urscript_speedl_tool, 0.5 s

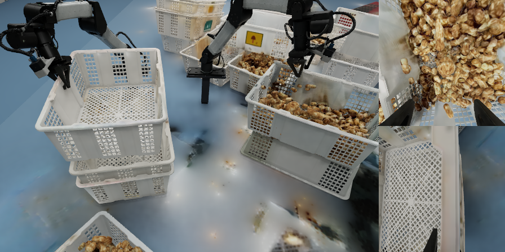R -432 490 737, 36 82 -45, -93 33 -14, 12. L 451 515 884, 24 95 -21, -65 0 -76, 77. Camera 911, 0 68 73, 100 0 0

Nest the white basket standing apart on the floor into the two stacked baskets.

speedl(in_tool([0.001, 0.000, 0.000, 0.00, 0.00, 0.00]), a=5) # right
rq_move(255) # right
speedl(in_tool([0.000, 0.000, 0.000, 0.00, 0.00, 0.00]), a=5) # left
rq_move(44) # left
